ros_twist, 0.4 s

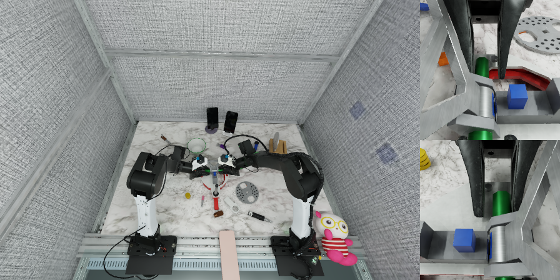R 345 1 49, -5 82 -56, 100 6 0, 25. L 341 76 46, 3 -93 -38, -100 -3 0, 26. Camera -100 82 882, 62 -2 -79, 0 -100 2

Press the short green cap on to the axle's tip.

right_twist: {linear: {x: 0.002, y: -0.015, z: 0.010}, angular: {x: 0.00, y: 0.00, z: 0.00}}
right_gripper: {position: 0.026}
left_twist: {linear: {x: 0.007, y: 0.014, z: 0.005}, angular: {x: 0.01, y: -0.01, z: 0.01}}
left_gripper: {position: 0.022}
